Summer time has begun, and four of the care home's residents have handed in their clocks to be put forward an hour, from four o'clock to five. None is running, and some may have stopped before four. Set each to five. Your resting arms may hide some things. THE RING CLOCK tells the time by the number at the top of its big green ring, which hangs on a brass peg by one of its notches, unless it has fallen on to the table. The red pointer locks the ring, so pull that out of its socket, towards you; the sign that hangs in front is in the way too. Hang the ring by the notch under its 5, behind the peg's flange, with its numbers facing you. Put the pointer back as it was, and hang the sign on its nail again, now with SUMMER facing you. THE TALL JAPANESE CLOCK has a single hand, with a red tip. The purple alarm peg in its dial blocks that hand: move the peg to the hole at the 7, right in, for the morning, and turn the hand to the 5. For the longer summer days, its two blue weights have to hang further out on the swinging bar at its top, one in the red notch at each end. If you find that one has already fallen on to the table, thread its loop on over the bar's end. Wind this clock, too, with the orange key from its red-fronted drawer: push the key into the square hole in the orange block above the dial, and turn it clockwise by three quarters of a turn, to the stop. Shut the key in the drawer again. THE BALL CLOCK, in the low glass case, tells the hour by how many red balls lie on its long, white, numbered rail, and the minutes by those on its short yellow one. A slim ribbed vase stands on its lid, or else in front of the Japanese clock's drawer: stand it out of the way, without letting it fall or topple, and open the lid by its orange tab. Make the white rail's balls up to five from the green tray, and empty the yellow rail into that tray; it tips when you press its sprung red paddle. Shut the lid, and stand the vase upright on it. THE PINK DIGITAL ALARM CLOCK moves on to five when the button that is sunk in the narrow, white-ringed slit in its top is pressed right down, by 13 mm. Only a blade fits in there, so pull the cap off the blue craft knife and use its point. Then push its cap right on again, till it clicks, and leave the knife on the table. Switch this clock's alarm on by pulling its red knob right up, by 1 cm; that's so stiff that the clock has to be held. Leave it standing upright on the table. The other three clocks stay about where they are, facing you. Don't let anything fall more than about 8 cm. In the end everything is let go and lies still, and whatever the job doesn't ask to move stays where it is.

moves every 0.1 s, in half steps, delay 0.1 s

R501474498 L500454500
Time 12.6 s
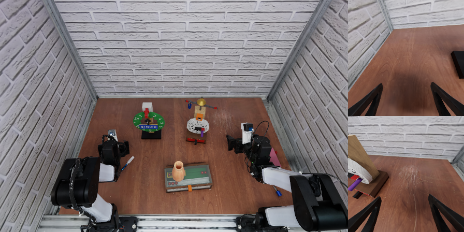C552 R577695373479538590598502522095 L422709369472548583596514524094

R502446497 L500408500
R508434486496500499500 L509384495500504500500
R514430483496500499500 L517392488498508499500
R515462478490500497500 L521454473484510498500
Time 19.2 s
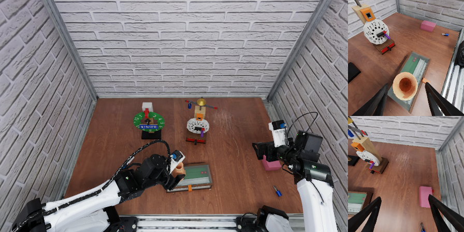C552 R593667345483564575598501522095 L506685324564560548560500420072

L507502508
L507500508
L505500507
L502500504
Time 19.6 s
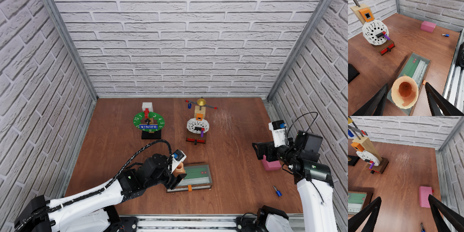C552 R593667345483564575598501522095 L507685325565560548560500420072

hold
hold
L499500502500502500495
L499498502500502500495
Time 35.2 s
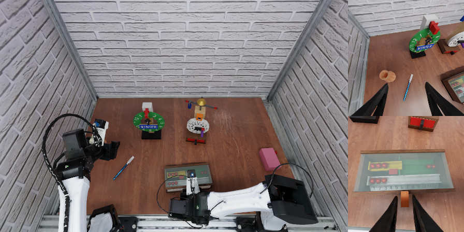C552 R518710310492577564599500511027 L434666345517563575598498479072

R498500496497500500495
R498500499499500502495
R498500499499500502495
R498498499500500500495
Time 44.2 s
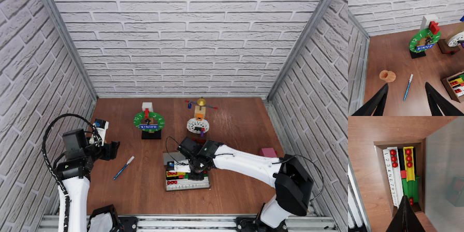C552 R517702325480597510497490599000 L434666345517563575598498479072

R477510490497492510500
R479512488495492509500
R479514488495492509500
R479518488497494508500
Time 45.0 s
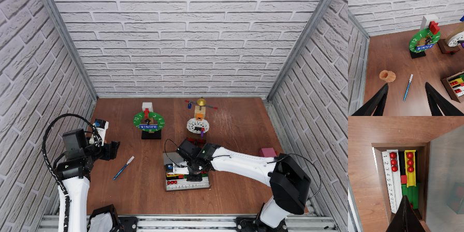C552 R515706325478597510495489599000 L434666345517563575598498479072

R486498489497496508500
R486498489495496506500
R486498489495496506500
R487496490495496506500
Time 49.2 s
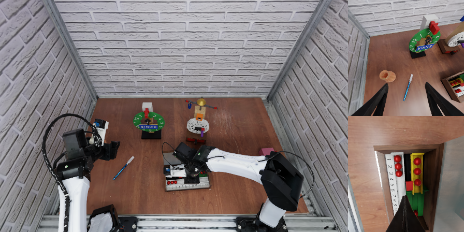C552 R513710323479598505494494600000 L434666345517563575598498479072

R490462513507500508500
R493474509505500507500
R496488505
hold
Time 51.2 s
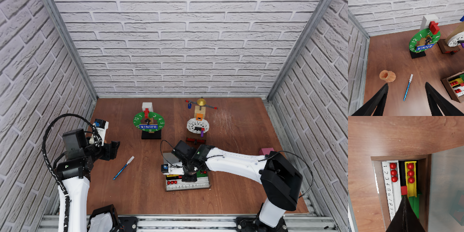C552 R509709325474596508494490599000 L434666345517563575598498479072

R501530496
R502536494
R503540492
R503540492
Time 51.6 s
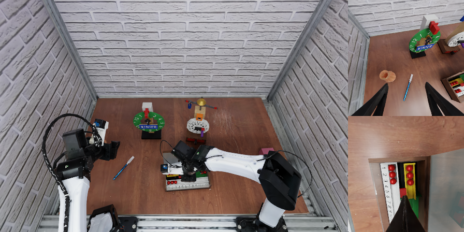C552 R509711326474596509494489599000 L434666345517563575598498479072

R501538493
R502534494
R503530492
R507526491
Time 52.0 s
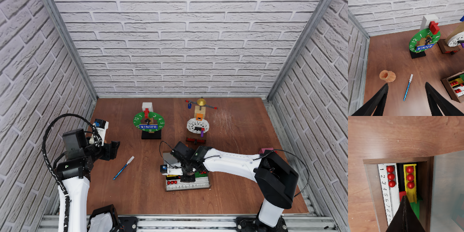C552 R508713326474596509494489599000 L434666345517563575598498479072

R507524491
R507524491
R507522491
R507520491
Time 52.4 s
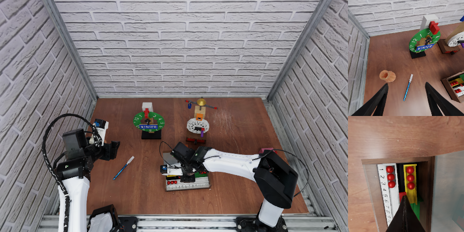C552 R508714326474596509494489599000 L434666345517563575598498479072

R505512494
R507512495
R505510494
R504508495
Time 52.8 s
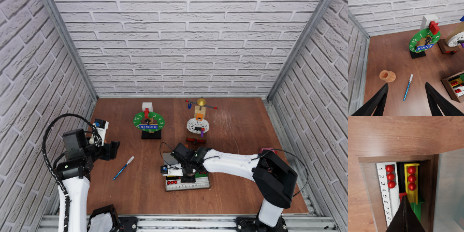C552 R509715326474596509494489599000 L434666345517563575598498479072

R504506495
R504504495
R504502495
R508482493
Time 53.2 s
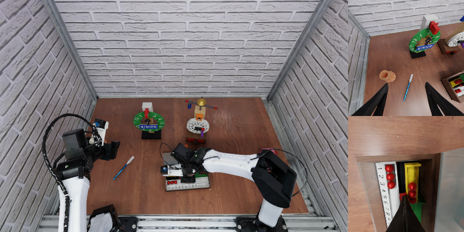C552 R509715326475596509494489599000 L434666345517563575598498479072

R515462491
R519442489
R523422490
R515428494
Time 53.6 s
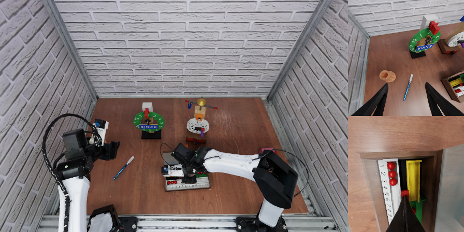C552 R511713324477597507494491599000 L434666345517563575598498479072

R504442498
R495456503504500508500
R491460505504500508500
R488460509505500509500
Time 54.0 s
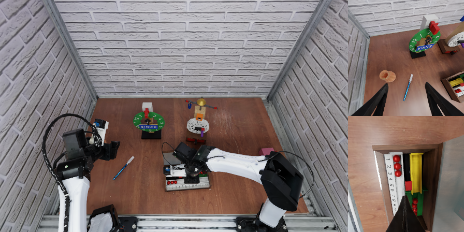C552 R513711323479598506494493600000 L434666345517563575598498479072

R488460509505500509500
R488462509505500509500
R489472507504500508500
R495488503
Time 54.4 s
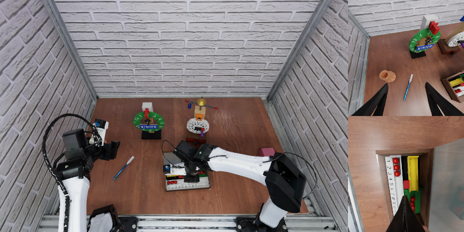C552 R512706324476597508494490599000 L434666345517563575598498479072

hold
R501504498
hold
hold
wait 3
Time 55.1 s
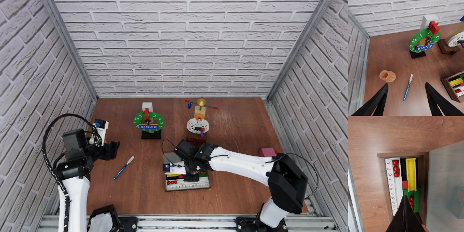C552 R512705324475596508494490599000 L434666345517563575598498479072

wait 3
R521504509505498494527
R539504515509496489527
R551504520512496484517
R551500520514496486500
R542502518513496487500
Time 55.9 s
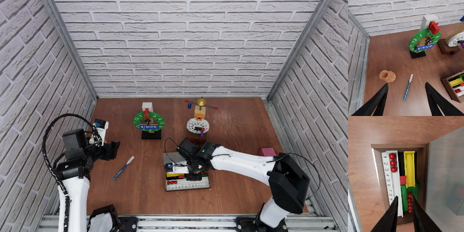C552 R516706326479597510493488599027 L434666345517563575598498479072

R534506514510496490500
R530510514506496492500
R527510511507498495500
R521508512508498496500
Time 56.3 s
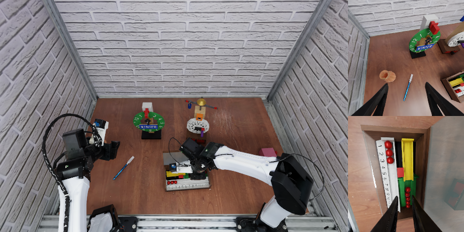C552 R521708328482598511492487599027 L434666345517563575598498479072

R519506512508498496500
R514504514507498498500
R513500513507498498500
R508500509507498498500
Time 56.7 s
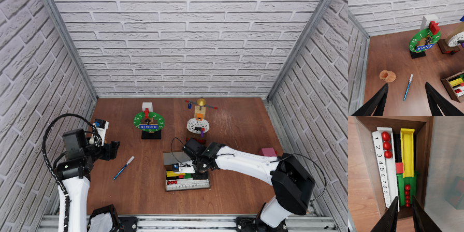C552 R523709329483598512492487599027 L434666345517563575598498479072

R505498507507498498500
R503496505507498498500
R503496505507498498500
R503496505506498499500
R503498505
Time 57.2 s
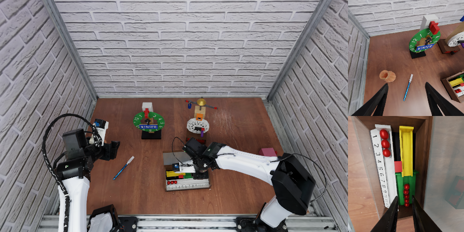C552 R523709329483598513491486599027 L434666345517563575598498479072

hold
hold
hold
hold
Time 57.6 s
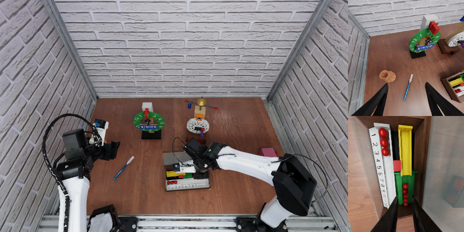C552 R524709329483597514491484598027 L434666345517563575598498479072

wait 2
R498516503
R495532509501502498500
R494542511
R493548512
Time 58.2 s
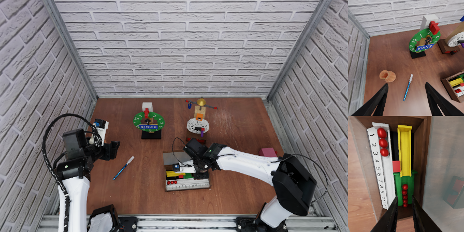C552 R523711330482597515491483598027 L434666345517563575598498479072

R491550511
R491546511
R493538509
R495530506
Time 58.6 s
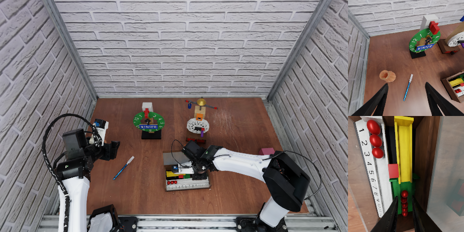C552 R522716331482597515491483598027 L434666345517563575598498479072

R499522504
R500520503
R502518501
R503520500
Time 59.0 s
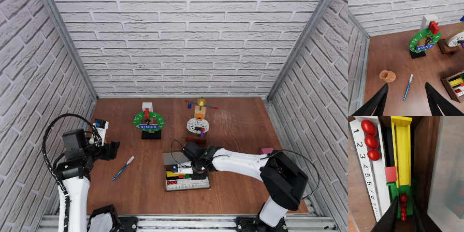C552 R521716332481597516491482598027 L434666345517563575598498479072

R504520498497502498495
R504520498495502496495
R504516498497502498494
R503508500498502499494
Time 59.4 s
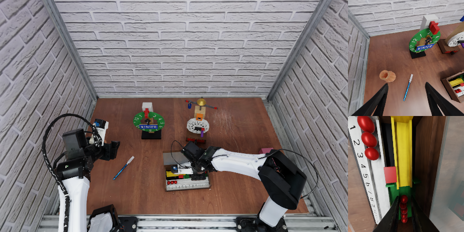C552 R522719332483597515491483598022 L434666345517563575598498479072

R499500502500500500494
R500500500500500500494
R500500500500500500494
R500500500500500500495
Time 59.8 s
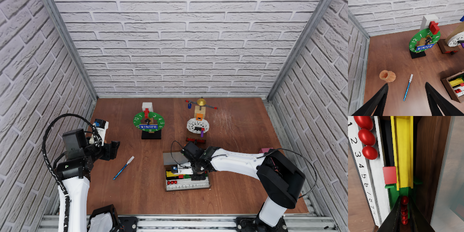C552 R522719332483597515491483598015 L434666345517563575598498479072

R500500500500500500495
R500500500500500500495
R500476500500500500507
R500454500
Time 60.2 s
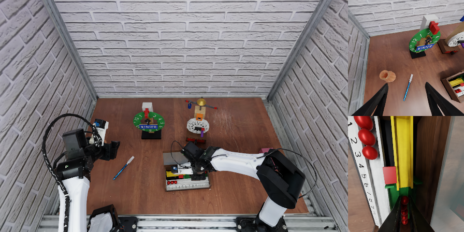C552 R522719332483597515491483598015 L434666345517563575598498479072

R497444495
R490438490
R476446469
R466456456
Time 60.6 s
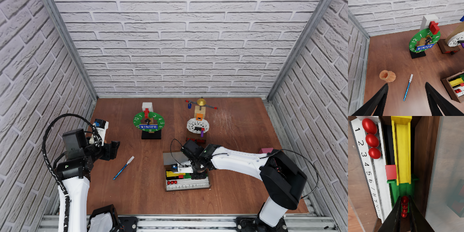C552 R522714331484598515491484598015 L434666345517563575598498479072

R468466457
R470472464
R474472472502506504500
R476472481503506505500
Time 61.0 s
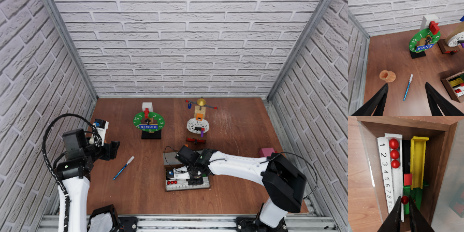C552 R518714324485598513490485598015 L434666345517563575598498479072

R477482484503504505500
R482492491503504505500
R487496494503502505500
R488502496
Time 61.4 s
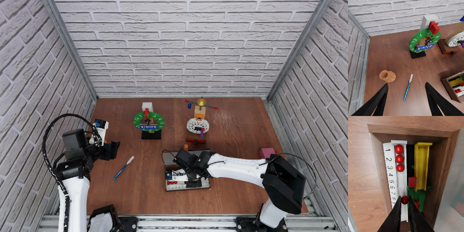C552 R516713322485598514491485598015 L434666345517563575598498479072

R491508495
R494512495
R491514495
R492516494
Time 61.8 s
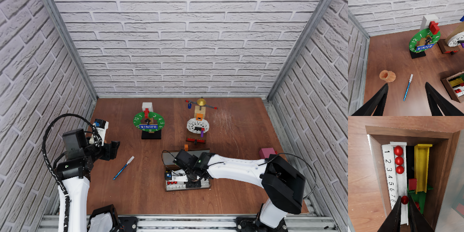C552 R516715322484598515492484598015 L434666345517563575598498479072

R494510495
R494504495
R494500495
R494500495
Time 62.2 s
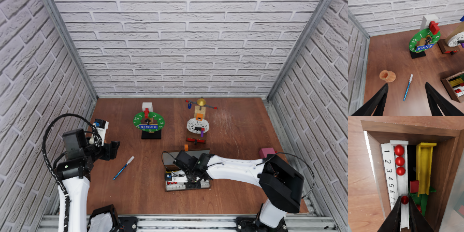C552 R516716322484598514492484598015 L434666345517563575598498479072

R494500495
R494500495
R495500496
hold
hold
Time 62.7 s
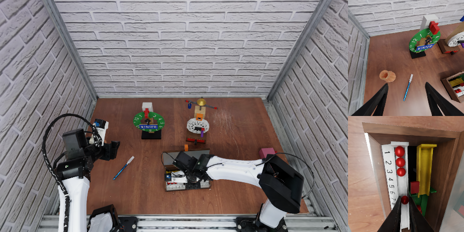C552 R515717322484597515492483598015 L434666345517563575598498479072

hold
hold
hold
R497500500500500500514
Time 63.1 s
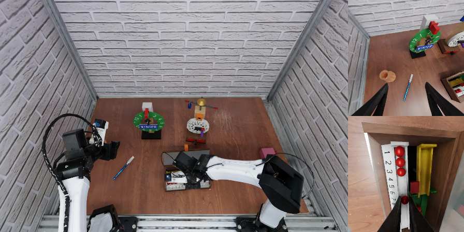C552 R515717322484597516492483598015 L434666345517563575598498479072

R497498500500500500511
R497498500500500500506
hold
hold
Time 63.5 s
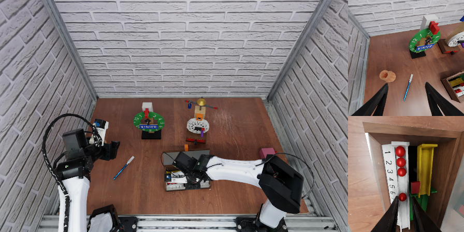C552 R515717322484597515492483598027 L434666345517563575598498479072

hold
R499468502
R499438502
R503434505
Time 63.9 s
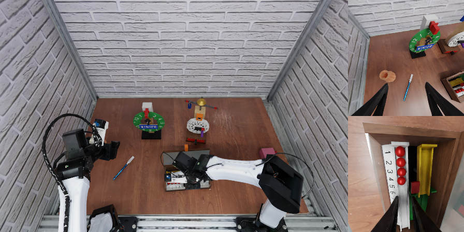C552 R515715322484598515492483598027 L434666345517563575598498479072

R513440506
R543460513
R558474523
R563482530
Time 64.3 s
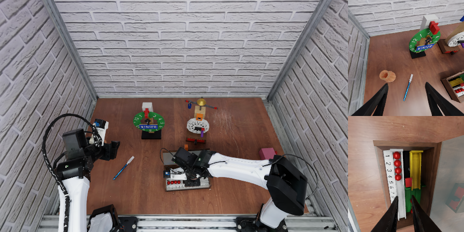C552 R516708324483597516493482598027 L434666345517563575598498479072

R550488517
R542496505497494498500
R536498503497494500500
R536500506497494500500
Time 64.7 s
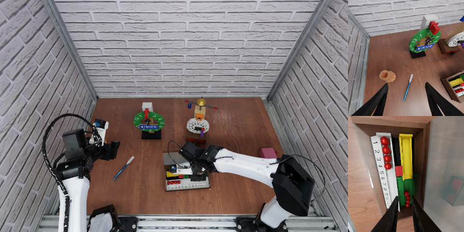C552 R522709328484597516493483598027 L434666345517563575598498479072

R534498509
R524494509
R522494507
R522492507
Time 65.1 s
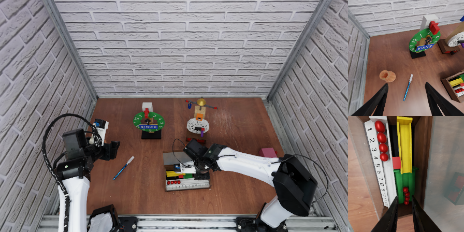C552 R526710329485598515493483598027 L434666345517563575598498479072

R522494507
R518492504
R513492500
R510490497
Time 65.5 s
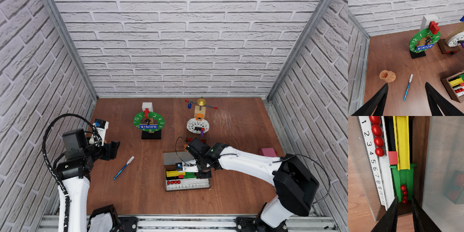C552 R527710331485598515492483598027 L434666345517563575598498479072

R510490497
R510490497
R511490496
R508490496
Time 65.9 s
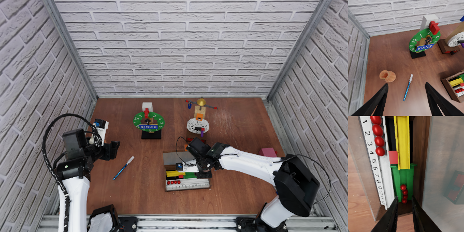C552 R528710331484597516492483598027 L434666345517563575598498479072

R505494497
R505500497
R505504497
R504504498
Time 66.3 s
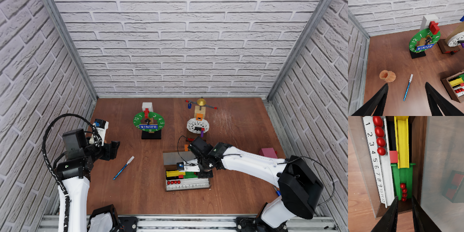C552 R528709331483597516491483598027 L434666345517563575598498479072

R502502497
hold
hold
hold
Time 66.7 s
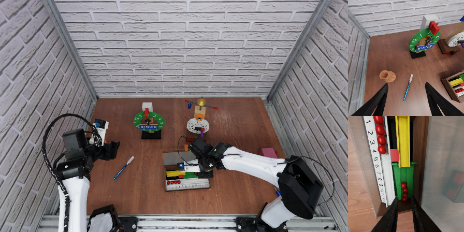C552 R528709330483597515491483598027 L434666345517563575598498479072

hold
R494518501
R490534500
R488544503
R485548506
R481544511
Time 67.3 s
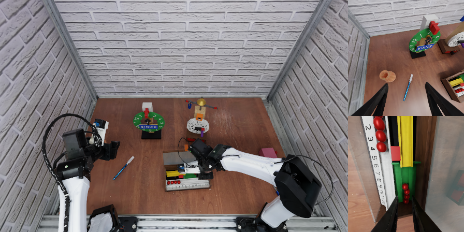C552 R529714330484598514491484598027 L434666345517563575598498479072

R480540512
R481530511
R485524509
R488516506
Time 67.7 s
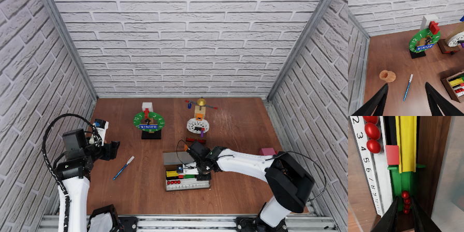C552 R528718331484598515491484598027 L434666345517563575598498479072

R489512504
R493512502
R494512501
R494512501500502500495
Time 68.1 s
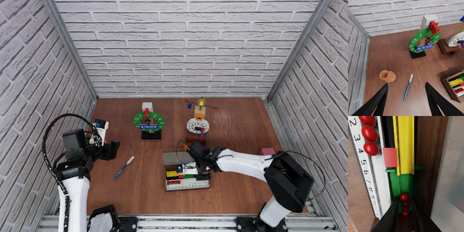C552 R527718332483597515491483598027 L434666345517563575598498479072

R494512501498502499495
R496510499498500499494
R496504499500500500494
R494500501502500501494
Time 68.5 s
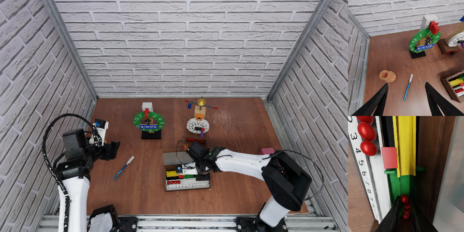C552 R527719331483598515491484598018 L434666345517563575598498479072

R497500500500500500494
R499500502500500500494
R500500500500500500495
R500500500500500500495
